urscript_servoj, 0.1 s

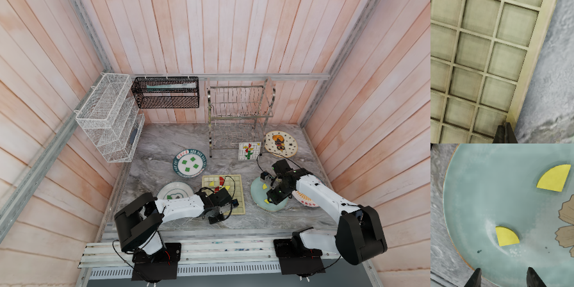R joints 15 75 46 -56 -7 -17, 201 -227 65, 4 15 -99, 55 -83 -10, 38. L joints -60 90 46 -29 -1 15, 154 39 19, 15 -24 -96, -96 -27 -9, 1. Camera -107 68 892, 62 -3 -78, -3 -100 1
servoj([0.2661, 1.3006, 0.7981, -0.9764, -0.1277, -0.3004]) # right
rq_move(149) # right
servoj([-1.0505, 1.5633, 0.7973, -0.5089, -0.0252, 0.2594]) # left
rq_move(251) # left

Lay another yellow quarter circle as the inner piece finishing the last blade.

servoj([0.1926, 1.3180, 0.6857, -0.8320, -0.1898, -0.5513]) # right
rq_move(147) # right
servoj([-1.0445, 1.6047, 0.7784, -0.5474, -0.0109, 0.2680]) # left
rq_move(250) # left
